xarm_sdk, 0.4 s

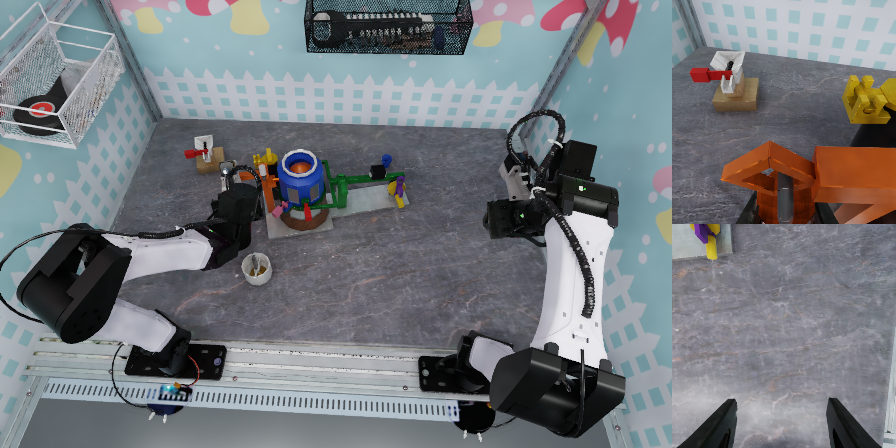R 237 -337 230, 48 8 -87, 14 -99 -1, 55. L 359 217 129, 90 22 -36, 24 -97 2, 28. Camera -198 -32 845, 56 2 -83, 5 -100 1
right.set_servo_cartesian([237.4, -336.6, 229.8, -179.5, -29.3, 8.0])
right.set_gripper_position(503)
left.set_servo_cartesian([359.5, 216.7, 129.5, 176.5, -68.6, 17.4])
left.set_gripper_position(257)

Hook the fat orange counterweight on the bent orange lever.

right.set_servo_cartesian([237.3, -336.7, 229.8, -179.5, -29.3, 8.0])
right.set_gripper_position(511)
left.set_servo_cartesian([353.4, 218.4, 117.3, 179.8, -66.9, 13.8])
left.set_gripper_position(0)
